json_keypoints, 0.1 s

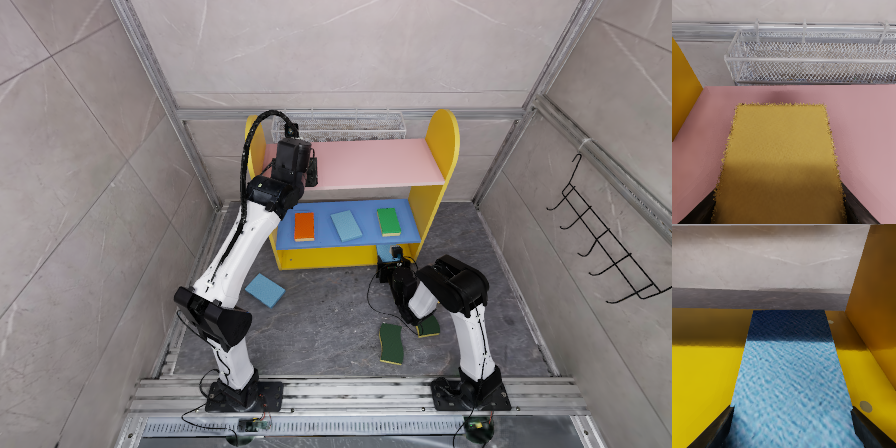R 432 -138 36, 97 8 -22, 9 -100 1, 69. L 478 162 423, 92 5 -40, 5 -100 -1, 62. Camera -120 61 888, 64 0 -77, 0 -100 0
{"right": {"points": [315.6, -148.2, 62.4, 428.2, -93.9, 35.2, 436.2, -182.4, 36.4]}, "left": {"points": [368.1, 156.7, 470.8, 480.1, 121.3, 423.0, 476.2, 203.3, 423.6]}}

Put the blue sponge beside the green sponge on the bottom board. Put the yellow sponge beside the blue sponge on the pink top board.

{"right": {"points": [315.6, -148.3, 62.4, 428.3, -94.6, 35.2, 436.1, -181.6, 36.4]}, "left": {"points": [364.8, 158.5, 475.6, 477.0, 122.6, 428.1, 472.8, 205.9, 428.5]}}
